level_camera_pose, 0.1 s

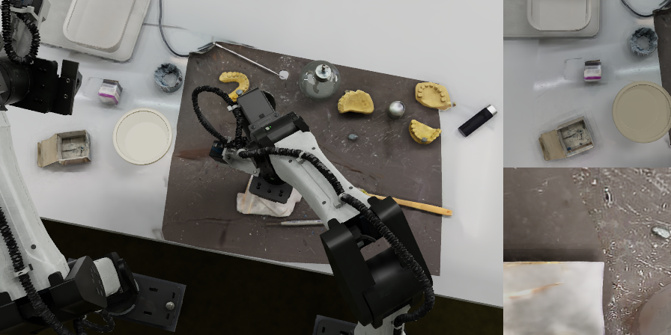R 42 1077 242, 1 100 -2, 32 1 95, 19. L -283 791 328, 11 88 46, 97 0 -24, 94. Camera 1101, 0 97 24, 100 0 0
R511769311501600498532501595019 L429698332511588546597500476094

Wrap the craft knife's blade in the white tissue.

R511763310501600498531501595020
